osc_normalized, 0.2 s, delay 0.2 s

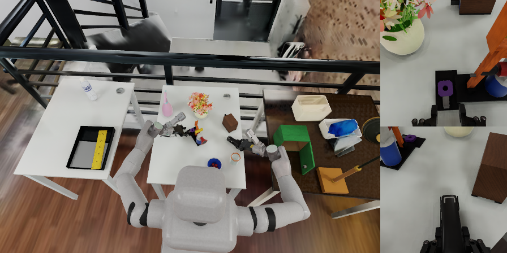R 514 -251 40, 52 65 -56, 78 -62 0, 30. L 586 92 52, 40 -66 -64, -85 -52 0, 31. Camera -130 26 1279, 52 3 -85, 5 -100 0

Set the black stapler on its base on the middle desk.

[0.000, 0.006, -0.050, 0.002, 0.002, 0.004, 0.50, 0.000, 0.000, 0.000, 0.000, 0.000, 0.000, 0.15]
